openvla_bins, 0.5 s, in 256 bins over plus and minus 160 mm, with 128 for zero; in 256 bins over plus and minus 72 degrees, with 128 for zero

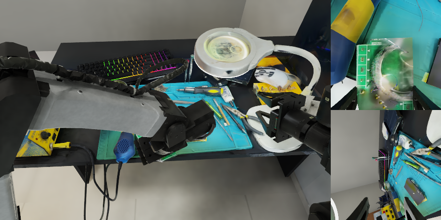R 239 -14 540, -36 -41 84, 13 87 48, 51. L -21 99 598, -16 25 96, 90 -37 24, 76. Camera 551, 0 -67 -74

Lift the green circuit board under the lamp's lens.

128 128 128 128 128 128 143 128 127 127 128 129 129 191
